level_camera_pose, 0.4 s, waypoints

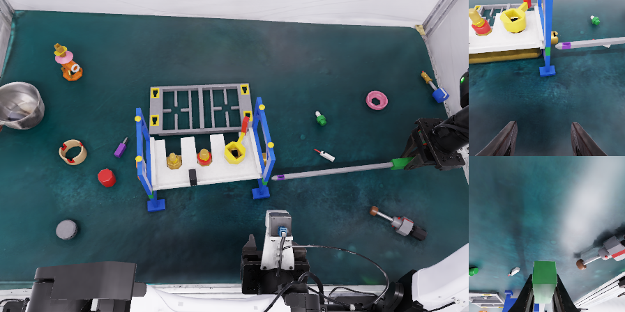R 395 641 312, -26 97 -4, 14 0 -99, 19. L 91 624 138, -1 59 80, 100 1 0, 52. Camera 724, 4 90 44, 100 -5 0
R599660328474597496514500401019 L523656284499559580600501500052

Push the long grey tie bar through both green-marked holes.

R596661327474597496515499401000 L523656284499559580600501500053
